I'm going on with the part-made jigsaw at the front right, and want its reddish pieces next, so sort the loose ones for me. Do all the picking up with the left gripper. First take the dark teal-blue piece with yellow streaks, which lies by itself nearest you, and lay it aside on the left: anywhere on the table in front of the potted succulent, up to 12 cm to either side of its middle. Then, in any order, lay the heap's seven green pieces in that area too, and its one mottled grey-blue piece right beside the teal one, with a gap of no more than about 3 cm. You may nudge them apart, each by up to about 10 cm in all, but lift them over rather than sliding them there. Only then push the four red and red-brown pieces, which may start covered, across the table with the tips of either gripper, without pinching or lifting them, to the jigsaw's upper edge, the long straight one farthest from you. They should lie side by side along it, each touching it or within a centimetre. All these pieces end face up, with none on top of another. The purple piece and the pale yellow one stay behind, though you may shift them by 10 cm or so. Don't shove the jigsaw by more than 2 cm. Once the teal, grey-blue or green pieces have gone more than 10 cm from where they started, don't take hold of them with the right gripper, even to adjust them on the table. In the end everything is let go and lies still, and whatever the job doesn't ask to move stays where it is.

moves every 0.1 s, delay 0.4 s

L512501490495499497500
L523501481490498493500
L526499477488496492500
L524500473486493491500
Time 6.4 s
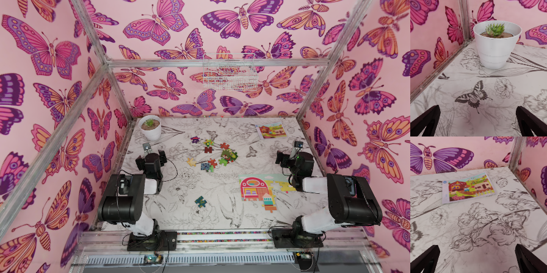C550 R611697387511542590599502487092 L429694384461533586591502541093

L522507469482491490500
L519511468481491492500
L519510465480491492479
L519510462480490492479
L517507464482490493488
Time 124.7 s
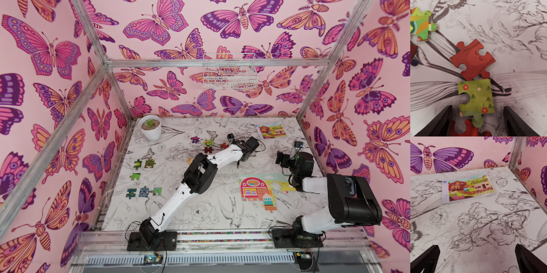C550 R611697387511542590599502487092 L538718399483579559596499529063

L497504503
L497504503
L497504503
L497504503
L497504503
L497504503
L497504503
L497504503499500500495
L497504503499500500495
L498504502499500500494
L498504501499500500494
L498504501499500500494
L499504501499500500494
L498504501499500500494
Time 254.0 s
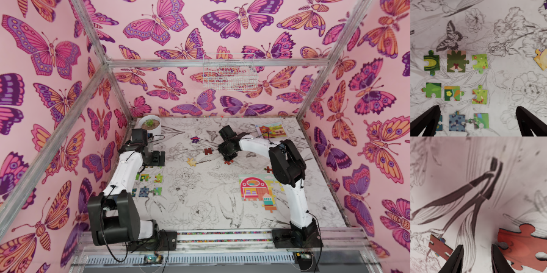C550 R527718395478593529556537426035 L439687368499591542600500502093

hold
hold
R501501496499495499500
R503501493499490499500
R506501490499484499500
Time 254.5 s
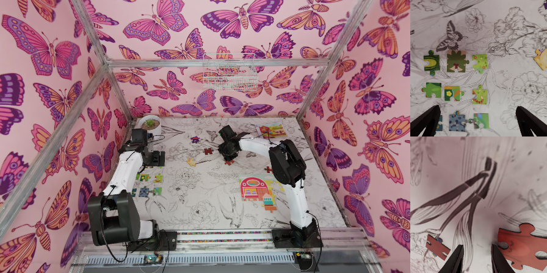C550 R527718394479594528556535425035 L439687368499591542600500502093

R508501487498480499500
R509502485499478499500
R509502486499477499500
R511502485499476499500
R511501486500475498500
R513502485500475498500
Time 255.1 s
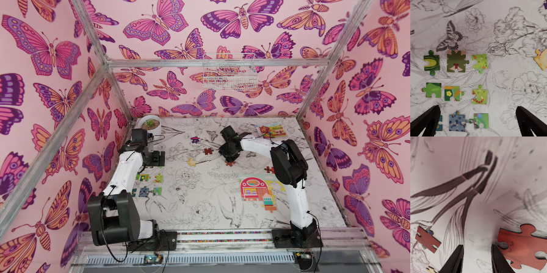C550 R528718392476594524565533432035 L439687368499591542600500502093

R515502485500475498500
R515502487500477498500
R515502489500480498500
R514502491500483498500
R511501494500488498500
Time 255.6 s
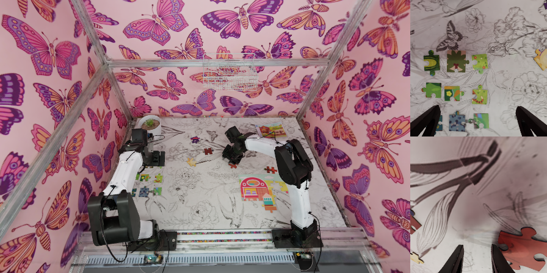C550 R532718386471595513583532455035 L439687368499591542600500502093

R510502496501489498500
R511502497501490498500
R512502497501490498500
R513502497501490498500
R512502498501492498500
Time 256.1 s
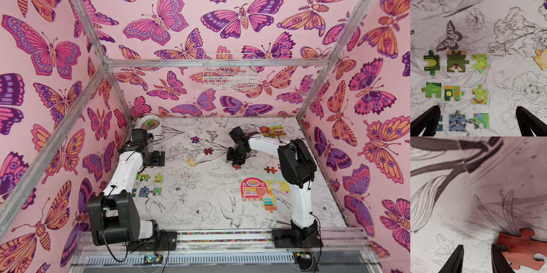C550 R536718382470595506592530474035 L439687368499591542600500502093

R509502499501495498500
R507502501501497498500
R506502502
R505502502
R505502503
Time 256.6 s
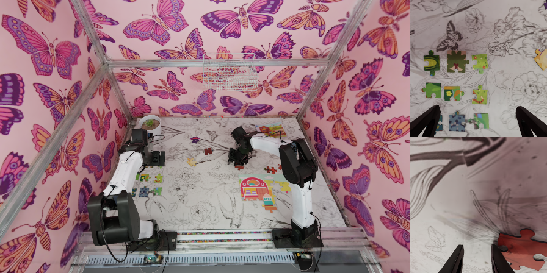C550 R539718381470595502594530484035 L439687368499591542600500502093

R505501503
R505501503
R504502503
R504502503
R504501503
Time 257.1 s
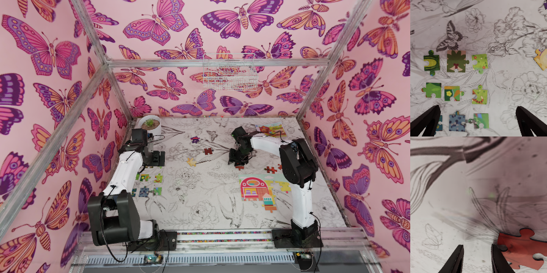C550 R539718380471596501595529487035 L439687368499591542600500502093

R504501503
R504502503
R504501503
R507501503
R509501503501499498500
R514501504501498497500
R517502505502498497500
R522502507502500496500
R525502509503503495500
R530502510503508495500
R532503510503512494500
R526502510503511495500
R523502510504513495500
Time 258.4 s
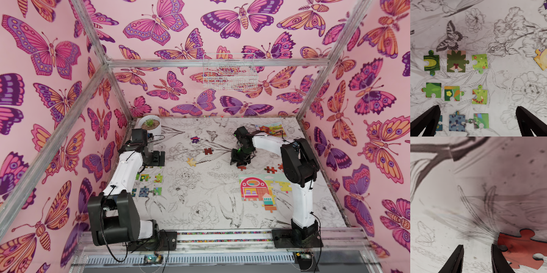C550 R543718380471596498595528488035 L439687368499591542600500502093

R521502510504514495500
R521502510504514495500
R517502511504512496500
R515502511504512497500
R515502511504512497500
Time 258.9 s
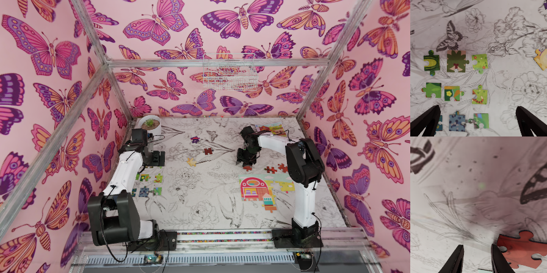C550 R550718380474597499595525480034 L439687368499591542600500502093

R516502511504513497500
R516502510505513497500
R515502510505512497500
R511502510505509497500
R508502511504507497500
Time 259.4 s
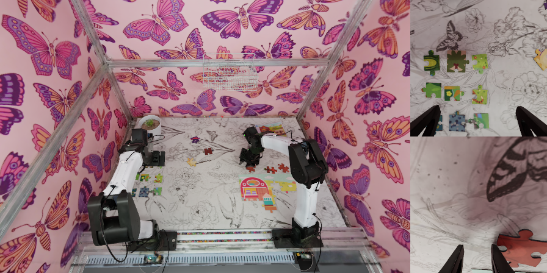C550 R555718380477597501592522467034 L439687368499591542600500502093

R507502511505505498500
R507502511505504497500
R507502511505504497500
R507502511505504497500
R507502511505503497500
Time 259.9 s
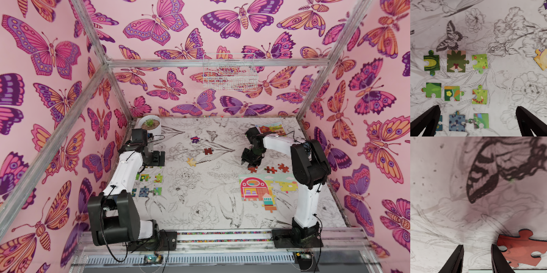C550 R558719379478598503589521460035 L439687368499591542600500502093

R507502511505503497500
R507502511505503497500
R507502511505503498500
R507502511505503497500
R507502511505503497500
R507502511505503497500
R511502509505503497500
R514502507505503497500
R516502505505503498500
R513502505504503498500
R511502504503502498500
R510501503503501498500
R512501502503501498500
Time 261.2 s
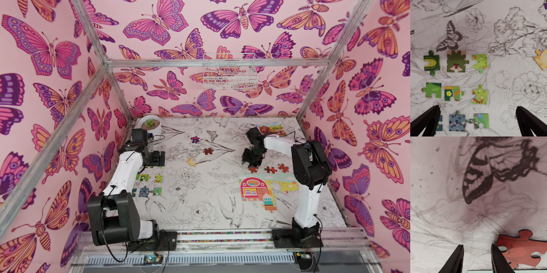C550 R559719379479598504589521459035 L439687368499591542600500502093

R513501501503500499500
R510502502
R506501503
R504501504
R503501505
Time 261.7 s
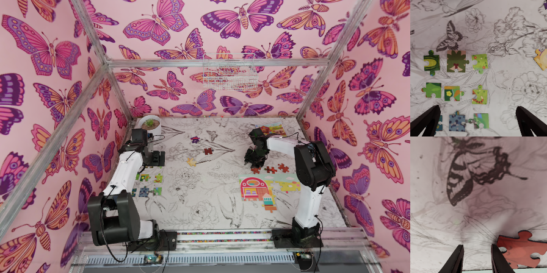C550 R562719379480598505588520457035 L439687368499591542600500502093

R503501505
R503501505
R503501505
R503501505
R503501505
R503501505
R502501504
R502501503
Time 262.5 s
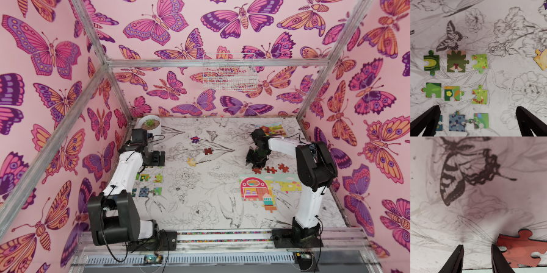C550 R564719378480598505588521458035 L439687368499591542600500502093

R502501503
R502501503
R502501503
R502501503
R502501503
R501501503
R500501502
R500501502
R500501502
R500501502
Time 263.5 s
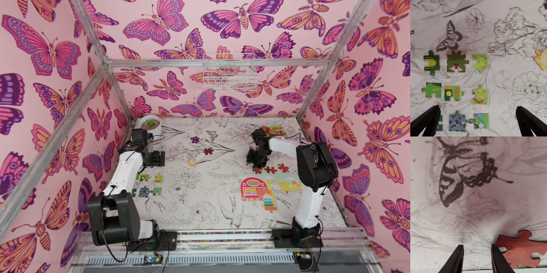C550 R564719378480598506588521458035 L439687368499591542600500502093

R498491509505501500500
R496481516509501502500
R494471522514501503500
R490461528517500505500
R487452526518500507500
R486447523518499508500
R475452527516492508500
R465458532515486507500
R466468530512486506500
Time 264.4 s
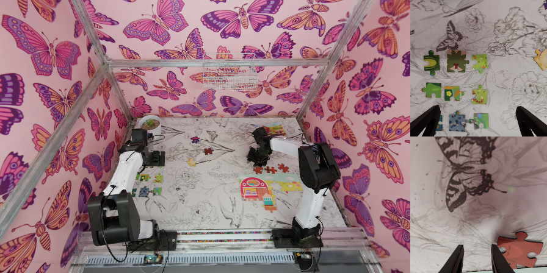C550 R566716381482597513588522459035 L439687368499591542600500502093

R458478527510482505500
R454489523507479503500
R456491520506481503500
R452489520507479504500
R450486520507477505500
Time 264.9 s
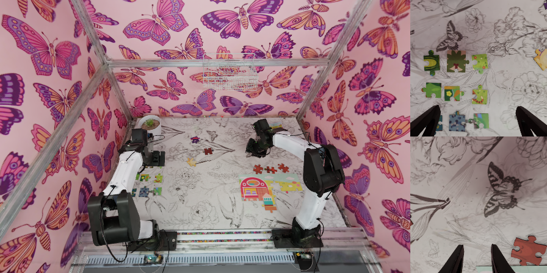C550 R561704391478594527590530470035 L439687368499591542600500502093

R454486519507480505500
R450487517507478505500
R448488514507477505500
R453487513507480505500
R449487511508478505500
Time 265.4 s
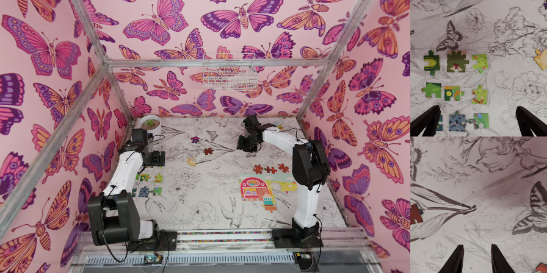C550 R550705398474593527595529492035 L439687368499591542600500502093

R446487510508476505500
R452487509507480506500
R448487506507478507500
R446487503508477506500
R449485505508479507500
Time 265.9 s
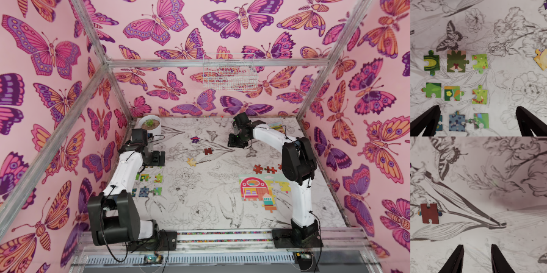C550 R537705404469591526595528515035 L439687368499591542600500502093

R445485501508478507500
R442485499508476507500
R449486499507479507500
R447487495508478508500
R447488492508477507500
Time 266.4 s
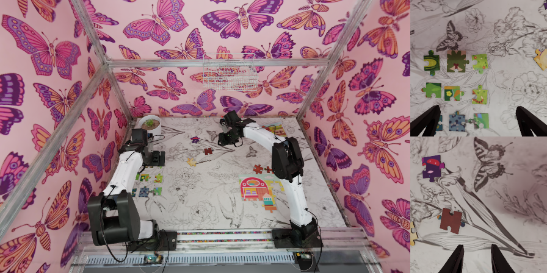C550 R523705407463589526589525538035 L439687368499591542600500502093

R449496493506479507500
R453502492504481506500
R464505489501485506500
R472506489499489505500
R476503491498491506500
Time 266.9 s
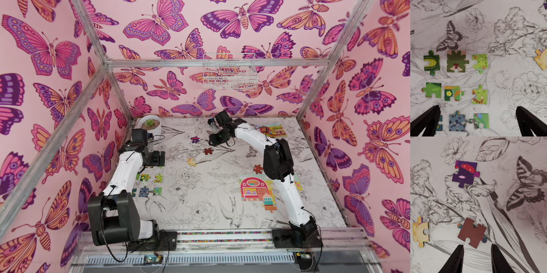C550 R510704408456586525577522559035 L439687368499591542600500502093

R476500493499493506500
R476496493499493507500
R477492493499494507500
R478488494500495508500
R480488495500496507500
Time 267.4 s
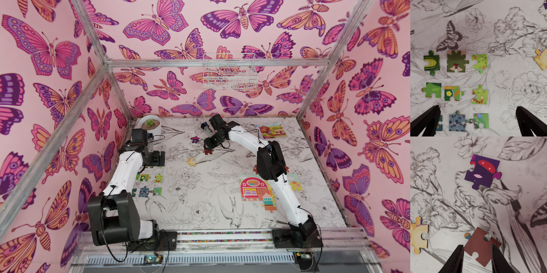C550 R504711406455587520571521568035 L439687368499591542600500502093

R483490496500496506500
R485492497500497505500
R488494498501498505500
R490495499501498504500
R490495500501498504500
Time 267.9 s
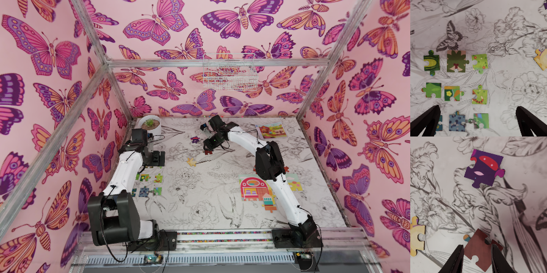C550 R504713406456588518570521568035 L439687368499591542600500502093

R488489501502498505500
R486488501502498506500
R485488500502497506500
R485488500501497506500
R485488500501497506500
R485488500501497506500
R484488500501497506500
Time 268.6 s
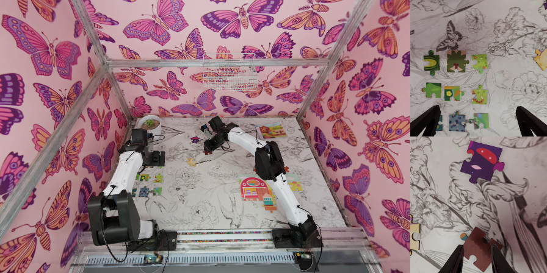C550 R505715405457589518571520568035 L439687368499591542600500502093

R484488500501497506500
R486489500501498506500
R488493498500498505500
R489493498500498505500
R489494498500498505500
R489494498500498505500
R489494498500498505500
R489494498500498505500
R489494498500498505500
R490494498500498504500
R492495498500499503500
R493496499
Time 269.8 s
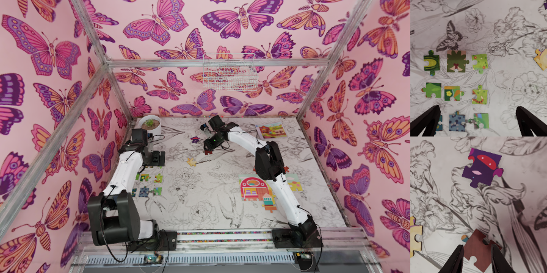C550 R504714406456588519570520568035 L439687368499591542600500502093

R494496499
R494496499
R494496499
R494496499
R494496499
